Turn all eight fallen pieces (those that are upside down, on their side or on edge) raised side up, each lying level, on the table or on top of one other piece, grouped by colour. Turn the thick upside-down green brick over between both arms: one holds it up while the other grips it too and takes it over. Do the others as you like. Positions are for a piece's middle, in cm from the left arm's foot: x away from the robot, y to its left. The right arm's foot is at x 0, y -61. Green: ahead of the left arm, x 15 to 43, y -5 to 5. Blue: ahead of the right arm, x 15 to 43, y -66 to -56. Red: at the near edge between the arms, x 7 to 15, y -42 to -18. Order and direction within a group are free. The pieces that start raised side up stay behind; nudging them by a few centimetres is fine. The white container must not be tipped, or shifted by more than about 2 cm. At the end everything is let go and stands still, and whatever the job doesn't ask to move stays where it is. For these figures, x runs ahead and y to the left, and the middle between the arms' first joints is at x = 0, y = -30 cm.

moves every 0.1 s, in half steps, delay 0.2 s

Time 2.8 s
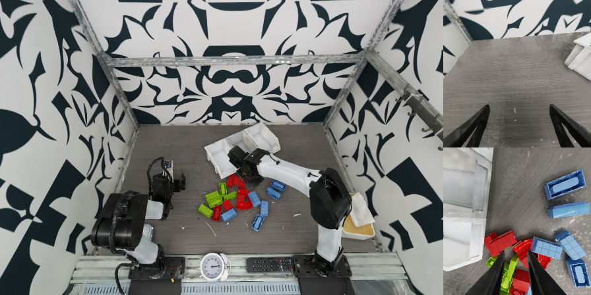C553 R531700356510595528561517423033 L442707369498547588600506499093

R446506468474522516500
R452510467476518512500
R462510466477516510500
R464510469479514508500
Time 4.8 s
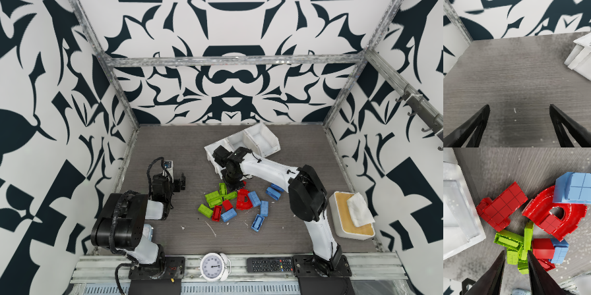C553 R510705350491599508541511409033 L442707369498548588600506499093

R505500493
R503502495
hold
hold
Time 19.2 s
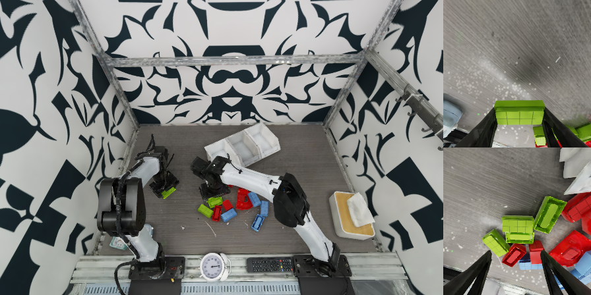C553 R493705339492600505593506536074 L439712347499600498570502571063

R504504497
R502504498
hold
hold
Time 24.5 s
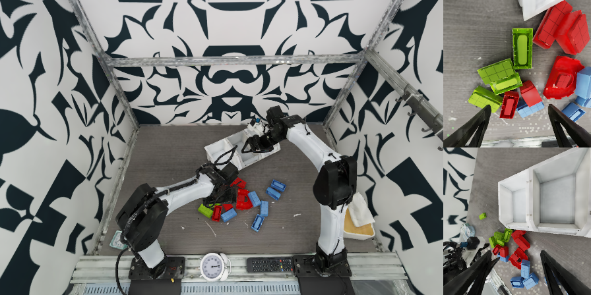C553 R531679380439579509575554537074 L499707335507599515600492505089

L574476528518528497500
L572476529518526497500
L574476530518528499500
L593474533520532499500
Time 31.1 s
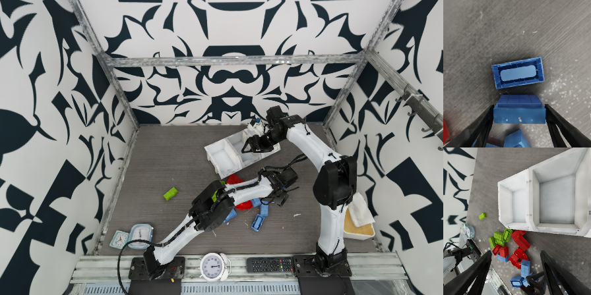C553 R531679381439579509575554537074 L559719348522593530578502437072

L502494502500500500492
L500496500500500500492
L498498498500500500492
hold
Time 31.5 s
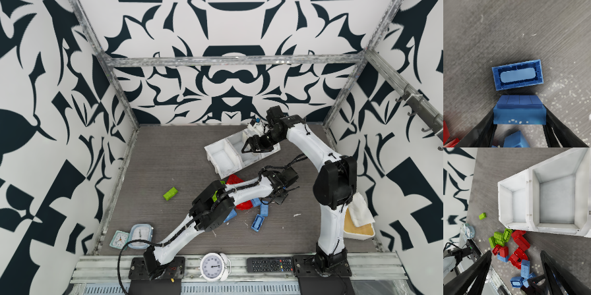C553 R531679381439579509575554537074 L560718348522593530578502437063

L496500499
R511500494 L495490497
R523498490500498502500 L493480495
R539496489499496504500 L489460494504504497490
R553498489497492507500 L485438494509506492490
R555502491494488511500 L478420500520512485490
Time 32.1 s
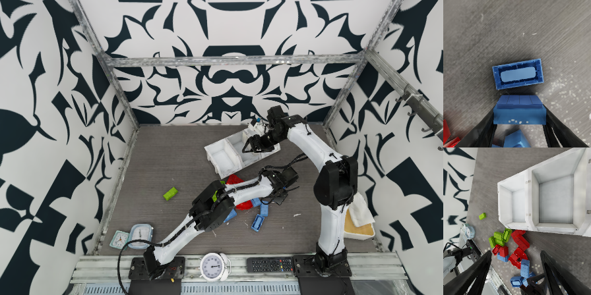C553 R533679381439579510576554537074 L559718348521593530578502437063

R553504489490484516500 L477398510532518474490
R549504488489480518490 L481392521541524467490
R545504489488478522490 L489392532546526460490
R538518475484478523494 L489400542548528458490
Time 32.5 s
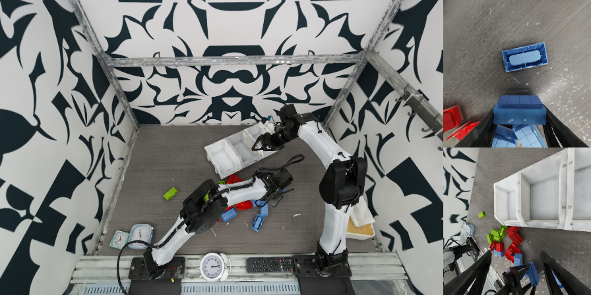C553 R543677382436577510573556538071 L552714345524591533575504434063

R533530456479478522500 L487406547548528460490
R520530438480478524500 L489406546550530459490
R510530427480478524500 L493402542550532457490
R503530418480478526500 L492400538549532455490
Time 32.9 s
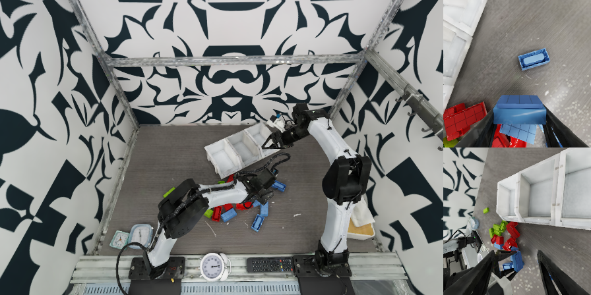C553 R552675382430572505566562543064 L544707349538581544569508428063

R499514419484480525500 L490398536549534455490
R495502420488482526500 L497400533544530458490
R491496424490484526500 L504404526538528463490
R490494441491488522500 L516412513532524470490
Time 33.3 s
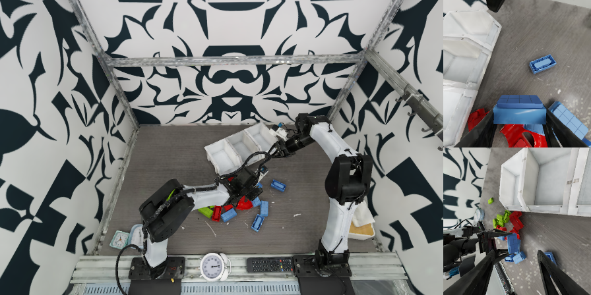C553 R554681373425566493558569543064 L537702355552568552563511423063

R483500448491490520500 L523426502524520476490
R482504454489492518500 L522436496519516481490
R480506453488494516500 L519444495515512483490
R481504461490496516500 L515450495514510486490
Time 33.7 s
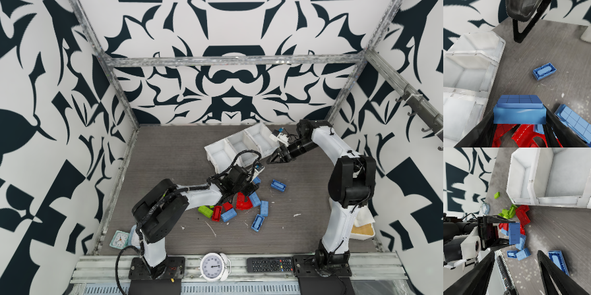C553 R553681366422562488551573545064 L536697358560559554559514420063

R481504469492496513500 L513450496514510486490
R476502476494496513500 L514454498512508488490
R474506476494496511500 L510466498509506490490
R471508474492496512500 L506484499505504495490
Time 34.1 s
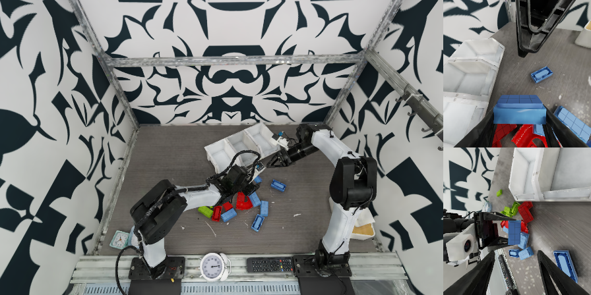C553 R552683363421559487549575545064 L537694358564555554557514419063

R474506476489498510500
R480502479489500510500 L500506500
R485500480488500510500 L498506500
R488498480488500510500 L498504500
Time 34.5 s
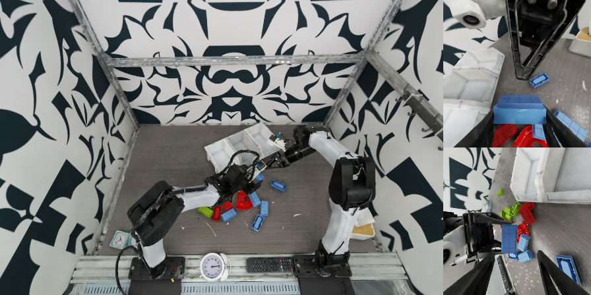C553 R550684363420559486547575547064 L538690358567550555555515418063

R488498480488500510500 L500504500
R488498480487500508500 L498504500
R488498480487500508500 L498504500
R491498481489500506500 L498504500
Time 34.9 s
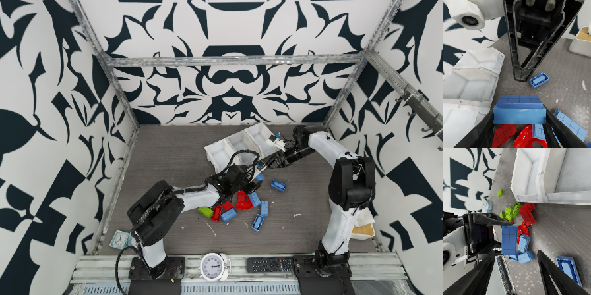C553 R549684363420558486546575547064 L538690358567550555555515418063

R493498483491500506500 L500504500
R496498488492500503500 L498504500
R499498494 L500504500
L498504500
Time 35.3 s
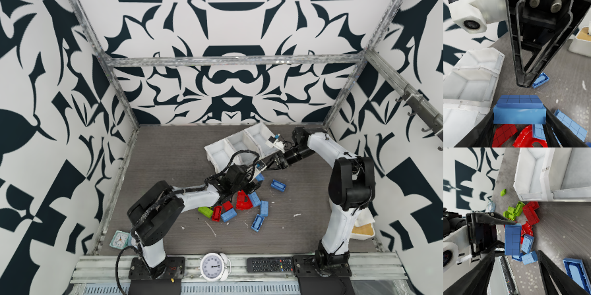C553 R548684361418555484544578544064 L538690358567550555555515418063

L498504500
L498504500
L500504500
L500504500
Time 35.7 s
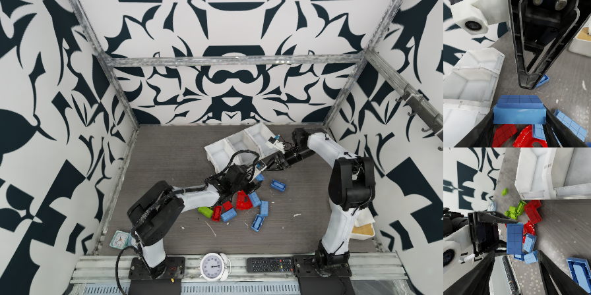C553 R548684360417554483543580542064 L538690358567550555555515418063

R491506497 L500504500
R485510492500500498500
R471518487497500496500
R463522486495500497500
R462524492
R467524499
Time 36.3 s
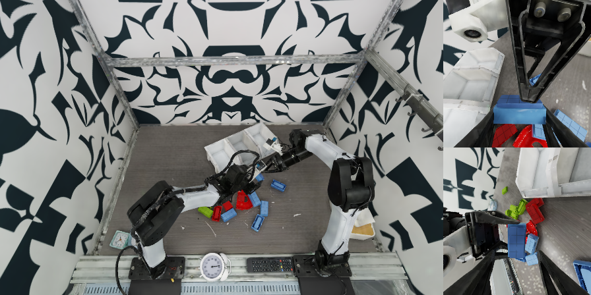C553 R545685358418554481543580541064 L538690358567550554555515418063

R478520504
R485514507506504499500
R491506510506504499500
R495502509506502499500
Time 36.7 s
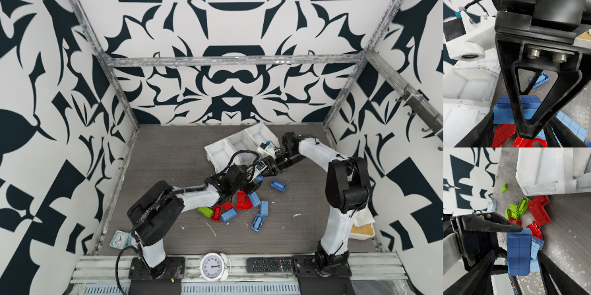C553 R540689355419554479544581539064 L538690358567551554555515418063

R499502508506502499484
R501502506504502499484
R501502506504502499491
R501502504
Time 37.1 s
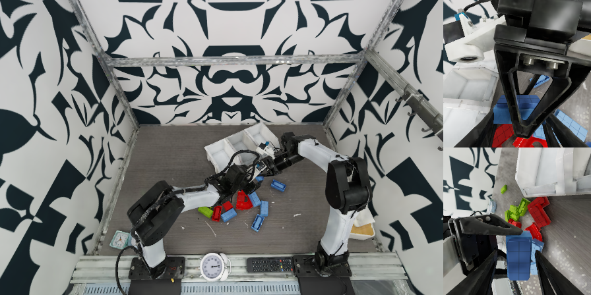C553 R539689356418554480544581539052 L538690358567551555555515418063

R501502504
hold
R500502502502500500474
R502504500502500500474
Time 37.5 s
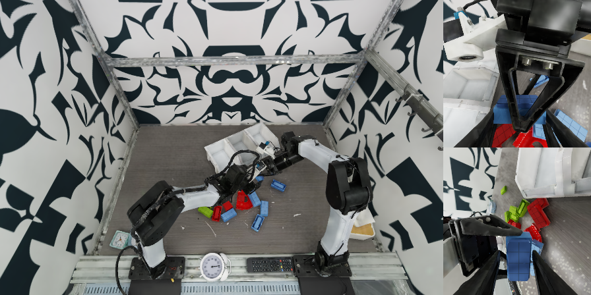C553 R539689356418554481545580539048 L538690358567551555555515418063

R500500500500500500486
R498496498500500502491
R498496498500500502491
R498496498500500502491
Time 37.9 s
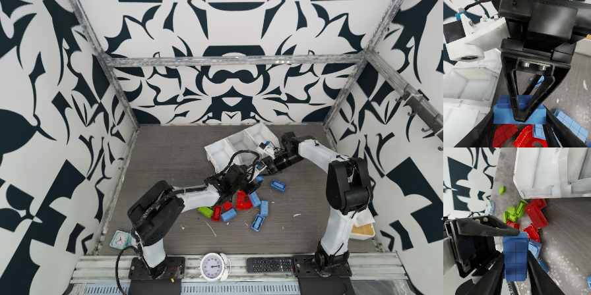C553 R539690357419556482545579541031 L538690358567551555555516418063

R498496498
hold
L500500500498500500527
L500500500498500500527
L500500500498500500518
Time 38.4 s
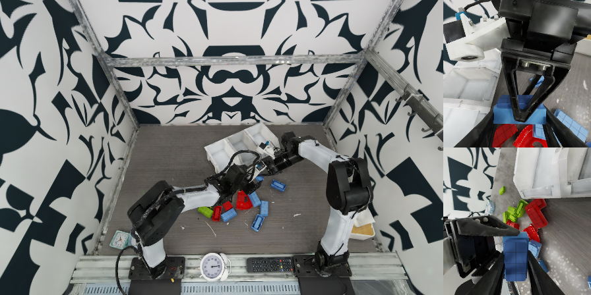C553 R539690357419555483545579541031 L538690358567551555555516418067

L502494502
R502506500 L502492502
R502506500 L504492501
R513502504 L495488493
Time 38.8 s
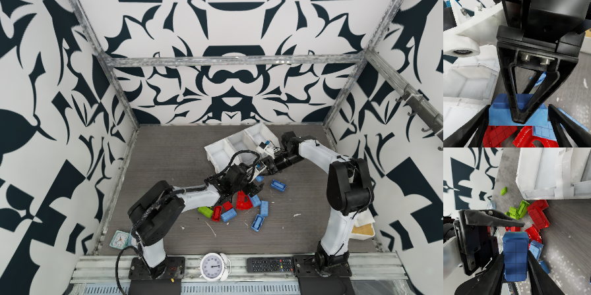C553 R539689357418555483544580541031 L538691358566552554555515418089

R525496506 L488484486
R553500513505496491490 L498488478498498498500
R575504526514492486490 L512488472498496498500
R593516533522486474490 L526496475494490501500
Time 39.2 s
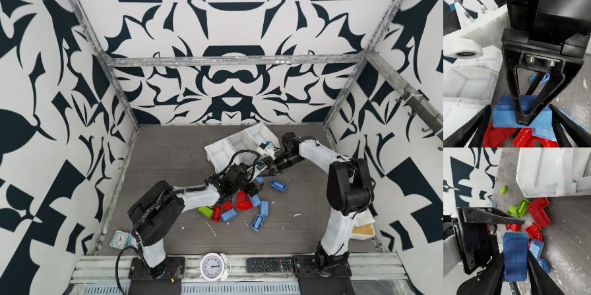C553 R540689356418555482544580540031 L538691358566552554556515418089

R600536528525480465490 L537502482490486504500
R579544513519480466490 L530500495490486504500
R581548511520480464490 L527516504485480507500
R588550516522478462490 L525532502480476512500
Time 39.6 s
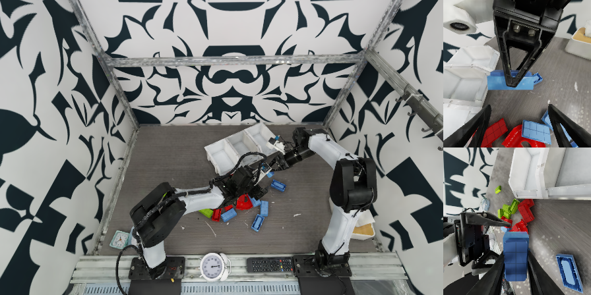C553 R551687361423562486549572550031 L544690354565554554557512419089

R578542519519482466490 L520530501482478511500
R587544524522482464490 L524532496478476514500
R593548523522480460490 L520534499476474514500
R580546519518482464490 L516528501480476513500
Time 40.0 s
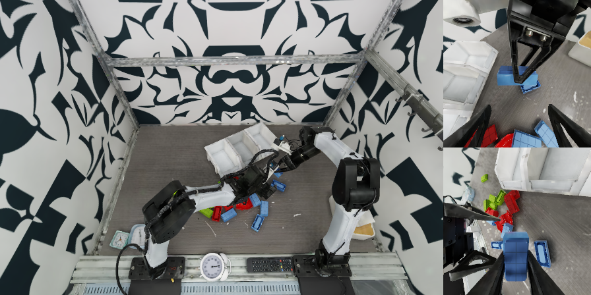C553 R561690363432573489553559561031 L550692354559560554564507423089

R589546526522482462490 L515534495476476514500
R594548531526480461490 L513540494474472516500
R584544529523484466490 L512536496478476516500
R590546528524482464490 L513540494477476518500
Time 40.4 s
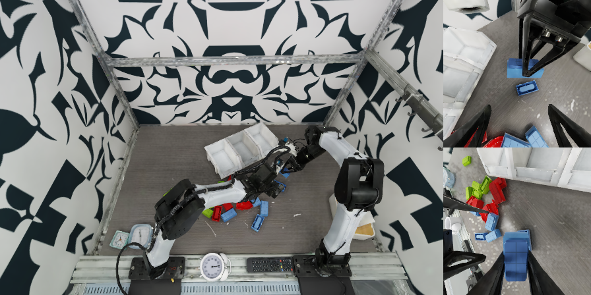C553 R571694365444582492556545570031 L556694355552567553571501430089

R589550524524482462490 L509544492477476518500
R582548519520484464490 L509538494480478515500
R580542519520484464490 L502540489483482517500
R573534522521486466490 L498538490485486517500
